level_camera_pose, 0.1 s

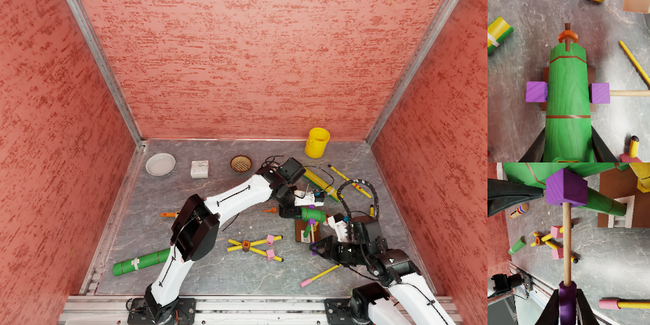R 231 762 271, -65 68 34, 70 71 -7, 14. L 197 755 395, 54 84 -5, -9 0 -100, 38. Camera 883, 1 77 63, 100 -1 0
R558690318435568534570571493014 L549689349554584495491500400038

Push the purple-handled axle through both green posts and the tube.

R558691319435568534571570492000 L549689349555584495491500400000
